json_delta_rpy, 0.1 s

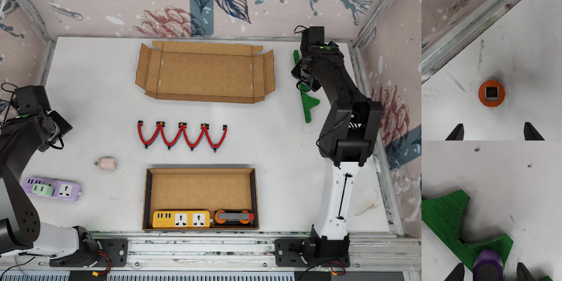R 547 -357 45, 35 -32 -88, -67 -74 0, 49. L 329 447 70, 32 38 -87, 76 -65 -1, 55. Camera -12 -4 847, 38 -2 -92, 0 -100 2

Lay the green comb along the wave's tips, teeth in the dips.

{"right": {"position": {"x": -0.1, "y": -0.1, "z": -0.6}, "rotation": {"roll": 0.0, "pitch": 0.0, "yaw": 0.2}, "grip": 0.50}, "left": {"grip": 0.61}}
